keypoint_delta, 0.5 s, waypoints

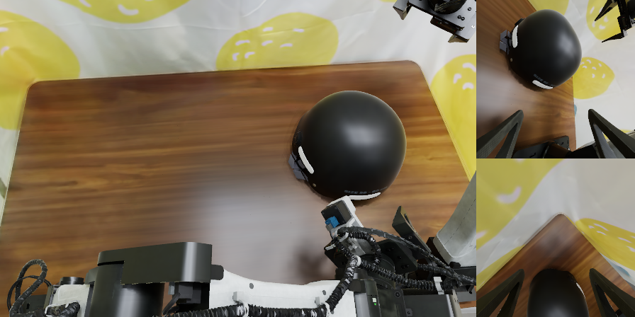R 387 458 516, 25 92 31, 79 -1 -61, 94. L 252 552 148, 34 44 83, 64 -76 13, 94. Camera 674, 3 90 43, 100 -4 0

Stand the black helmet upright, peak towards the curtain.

R501499498495499506502501499 L500497500504494502502503500
